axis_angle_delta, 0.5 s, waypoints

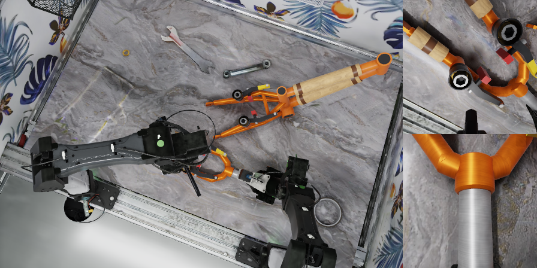R 210 -176 20, 9 60 -79, 99 0 11, 26. L 171 37 163, 9 -14 -99, 70 -69 16, 11. Camera 15 -73 1181, 23 8 -97, 35 -94 0

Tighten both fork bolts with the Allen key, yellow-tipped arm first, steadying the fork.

right position: 0.0 0.0 0.0; rotation: 0.03 0.71 -0.70 0.1; gripper: 1.9
left position: -0.2 -0.4 -2.4; rotation: 0.85 0.50 -0.17 3.4; gripper: 0.0
